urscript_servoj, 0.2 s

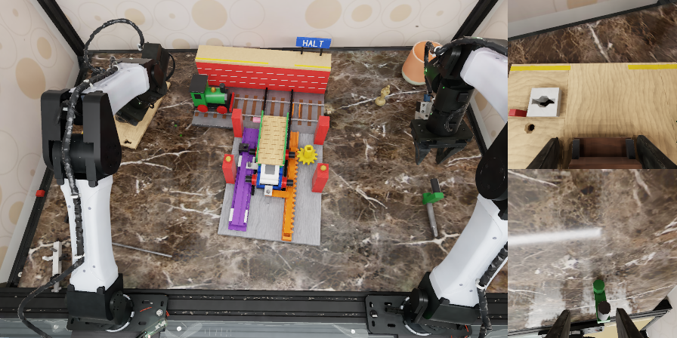R joints -7 120 97 -85 9 -3, 321 -373 83, -34 -10 -93, -3 -99 11, 41. L joints -4 141 110 -47 -44 -74, 514 384 24, 18 69 -70, 96 -27 -1, 69. Camera -3 5 702, 43 3 -90, 1 -100 -3
servoj([-0.1166, 2.0968, 1.7016, -1.4893, 0.1564, -0.0496]) # right
rq_move(144) # right
servoj([-0.0748, 2.4638, 1.9238, -0.8205, -0.7764, -1.2850]) # left
rq_move(67) # left

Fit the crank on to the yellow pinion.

servoj([-0.1591, 2.1012, 1.6579, -1.5441, 0.1141, -0.1315]) # right
rq_move(65) # left
